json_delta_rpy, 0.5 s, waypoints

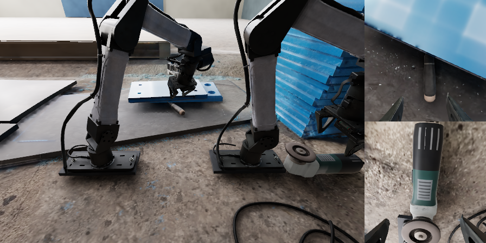R -27 -445 109, 7 -8 -99, -99 -10 -6, 91. L 308 -6 94, 39 24 -89, 51 -86 -1, 55. Camera -420 2 427, 84 -3 -54, -3 -100 2

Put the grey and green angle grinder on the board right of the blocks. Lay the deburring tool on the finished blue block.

{"right": {"position": {"x": -13.6, "y": -4.1, "z": 5.1}, "rotation": {"roll": -2.0, "pitch": 2.9, "yaw": -2.3}, "grip": 1.00}, "left": {"position": {"x": -0.1, "y": -0.1, "z": 0.0}, "grip": 0.61}}
